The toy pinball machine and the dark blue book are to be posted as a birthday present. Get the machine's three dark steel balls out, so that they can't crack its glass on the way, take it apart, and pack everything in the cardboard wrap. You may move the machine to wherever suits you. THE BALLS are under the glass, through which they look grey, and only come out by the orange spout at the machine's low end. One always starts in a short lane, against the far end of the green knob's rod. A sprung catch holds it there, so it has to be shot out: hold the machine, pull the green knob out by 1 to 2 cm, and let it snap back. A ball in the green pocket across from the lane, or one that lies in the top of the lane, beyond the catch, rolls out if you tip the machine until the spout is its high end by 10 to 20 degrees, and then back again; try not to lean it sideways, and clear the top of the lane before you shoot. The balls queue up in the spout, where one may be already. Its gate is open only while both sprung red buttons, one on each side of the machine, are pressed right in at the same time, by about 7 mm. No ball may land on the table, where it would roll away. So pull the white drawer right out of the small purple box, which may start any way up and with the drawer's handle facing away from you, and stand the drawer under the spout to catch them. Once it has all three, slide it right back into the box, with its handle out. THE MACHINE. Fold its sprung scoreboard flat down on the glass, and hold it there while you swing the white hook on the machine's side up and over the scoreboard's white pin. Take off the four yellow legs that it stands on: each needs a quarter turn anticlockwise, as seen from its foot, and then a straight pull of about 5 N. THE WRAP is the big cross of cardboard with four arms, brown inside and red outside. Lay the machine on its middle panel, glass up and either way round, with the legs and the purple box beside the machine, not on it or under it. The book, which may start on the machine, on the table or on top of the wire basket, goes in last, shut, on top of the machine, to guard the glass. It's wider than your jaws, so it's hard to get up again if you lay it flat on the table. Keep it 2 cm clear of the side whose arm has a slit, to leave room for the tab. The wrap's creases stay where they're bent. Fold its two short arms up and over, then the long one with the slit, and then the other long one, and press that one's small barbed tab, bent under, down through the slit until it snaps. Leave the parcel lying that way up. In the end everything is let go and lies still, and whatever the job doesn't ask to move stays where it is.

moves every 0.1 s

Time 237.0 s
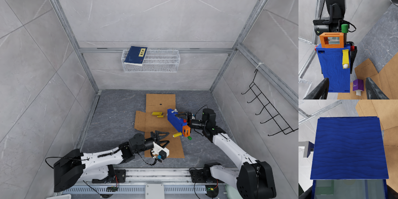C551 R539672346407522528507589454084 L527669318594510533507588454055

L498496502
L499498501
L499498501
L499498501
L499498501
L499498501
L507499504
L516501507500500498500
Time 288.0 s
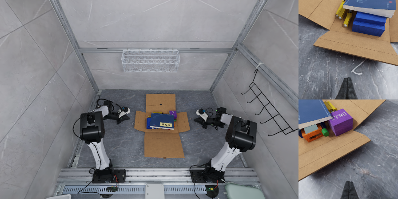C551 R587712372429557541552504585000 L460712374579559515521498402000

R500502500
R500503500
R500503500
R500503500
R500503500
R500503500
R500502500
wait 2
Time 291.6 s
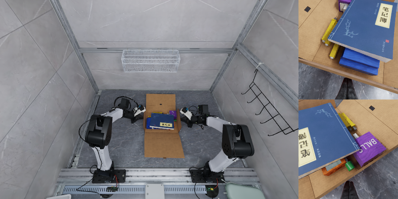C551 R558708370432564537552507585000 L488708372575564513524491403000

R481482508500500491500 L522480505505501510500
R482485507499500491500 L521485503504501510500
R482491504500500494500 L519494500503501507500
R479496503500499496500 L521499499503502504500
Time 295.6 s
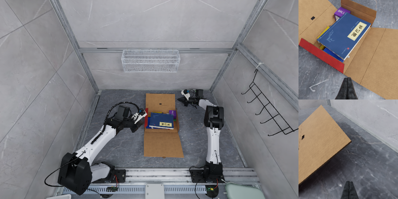C551 R564715428415534540544505590000 L489684348567567532547495412000

R497495506504499503500 L502495503505500499500
R496499505503499503500 L503495503506500499500
R496502504502498503500 L503495503506500499500
R496500504502498503500 L502495503505500498500
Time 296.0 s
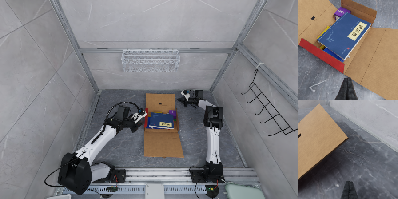C551 R564718429415534540544505589000 L489684348567567532547495412000

R497495504503499503500 L502494503505500498500
R497489504504499503500 L503495503505500498500
R497486505505498502500 L503495503505500498500
R497487503504498502500 L503494503505500498500
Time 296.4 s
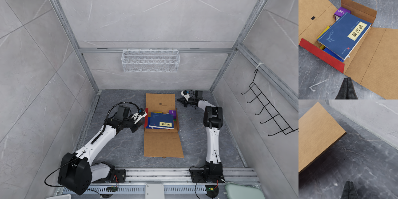C551 R564719429415533541545505589000 L489684348567567532547495412000

R497488502503498502500 L503494503505500498500
R497488502503498502500 L503494503505500498500
R497488502503498502500 L503494503505500498500
R497488502503498502500 L503494503505500498500
R497488502503498502500 L503494503505500498500
R497488503503498502500 L502495503505500499500
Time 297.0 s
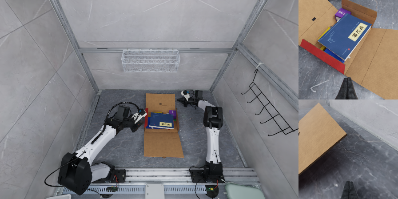C551 R564718430414532540544505590000 L489684348568566533547496412000

R498490502503499502500 L502496502504500499500
R498494501 L501496501503500499500
R498497500 L500496500
R499498500 L500497500
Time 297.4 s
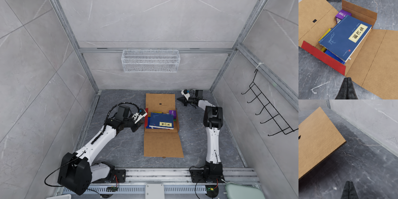C551 R564716430414531541543503590000 L490684349568565534547497412000

L500497500
L500497500
L500497499
L500497499
L500497499
L500497499
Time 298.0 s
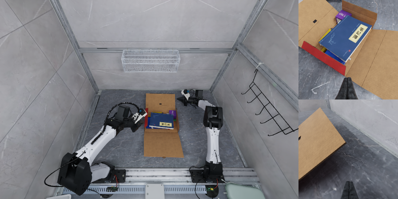C551 R564716430414530541543503590000 L490684349568565534547497412000

L500497499
L500498500
hold
hold
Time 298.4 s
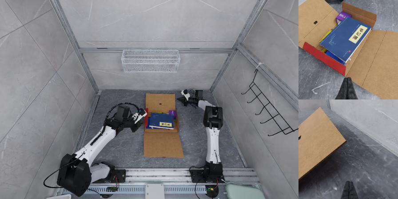C551 R563717430414530541544504590000 L490683349568564535547497412000

hold
R506485496
R512472492
R512472493
R510465482500500497500
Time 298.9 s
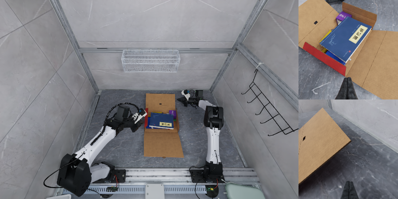C551 R564715428413531539543506590000 L490683349568564535547498412000

R510465471501501494500
R509468463499502493500
R508472461500503491500
R508479462500504490500
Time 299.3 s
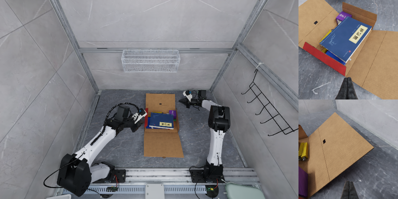C551 R564707415414535538542507590000 L490683349568564535547498412000

R508487460499505489500
R508491472499504490500
R508491473499504490500 L500505508500502501500
R507491470499504489500 L499510516500505501500
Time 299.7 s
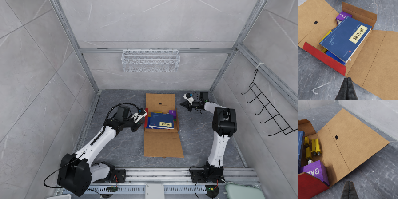C551 R564704404417541538545506589000 L490684349568565534547498412000

R506492459497504488500 L499515523500507502500
R506491470499504490500 L500508521501507501500
R506490471499504490500 L502500523503509499500
R505494467498504489500 L503496524504511498500
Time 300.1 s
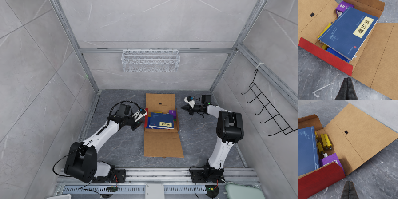C551 R564702393422548539548505588000 L489691355567568529543496410000

R504496458496504488500 L503501528503511499500
R503494469497503490500 L502502519502510499500
R503494469498503490500 L502504516501510499500
R504498468497503490500 L501504516501510499500
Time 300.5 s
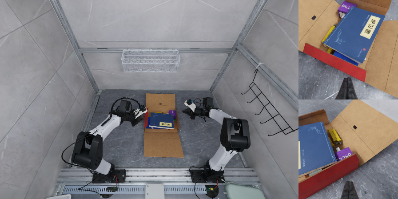C551 R564699382426554540550504587000 L489694362568568526537499407000

R503501463495503490500 L501505519500510499500
R503498469496502491500 L500507515499509499500
R503499480497502492500 L501503507498508498500
R502506489497502494500 L501502506498508498500
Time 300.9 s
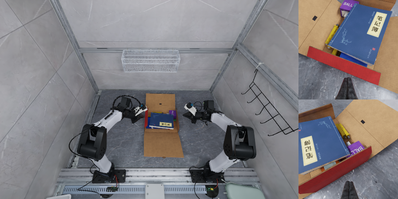C551 R563697374429558540551503586000 L488697368569569523532500405000

R500511495497501495500 L501502508498507498500
R499512497498501495500 L500503510498507499500
R499510500499502496500 L500505507497506499500
R500510501499502496500 L500503505497506498500
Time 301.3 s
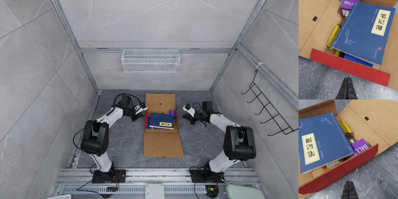C551 R561700372430560538550504586000 L488698371569570520527501404000

R501509503499502496500 L500502504497506498500
R501508504500502496500 L500502505496505498500
R501509504499502497500 L500503505496505498500
R502509503499502497500 L500502502496504498500
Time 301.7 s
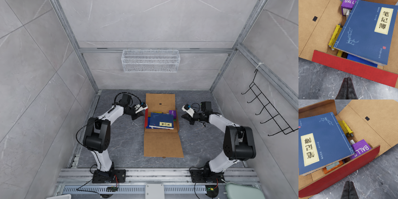C551 R560700372430560538550503586000 L488700374569570518524501403000

R503509503499502497500 L500501499496504498500
R503509502499502497500 L500499497496503497500
R503508502498502497500 L500498498497503497500
R504508502498502497500 L500499498497502497500
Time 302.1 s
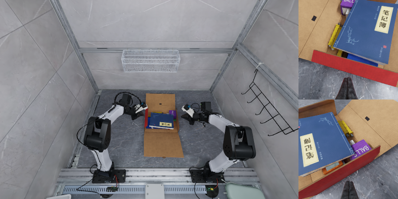C551 R560701372430560539550503586000 L488700374569570517523501403000

R504508502498502497500 L500499498496502497500
R504508502498502497500 L500499498496502497500
R504508502498502497500 L500499498496502497500
R504507502498502497500 L500499498496502497500
R504507502498502497500 L501499498496502497500
R503506502499502497500 L501499498496502497500
